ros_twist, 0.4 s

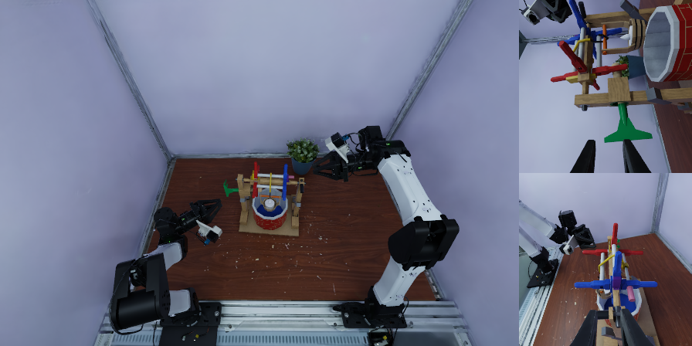R 364 -118 347, 4 96 -28, 98 -9 -16, 25. L 313 221 213, 57 -82 1, 7 3 -100, 28. Camera -104 50 895, 64 3 -77, 1 -100 -3

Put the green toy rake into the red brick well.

right_twist: {linear: {x: -0.003, y: -0.006, z: 0.003}, angular: {x: 0.00, y: -0.01, z: 0.00}}
right_gripper: {position: 0.026}
left_twist: {linear: {x: -0.004, y: 0.006, z: 0.001}, angular: {x: 0.00, y: 0.00, z: 0.00}}
left_gripper: {position: 0.028}
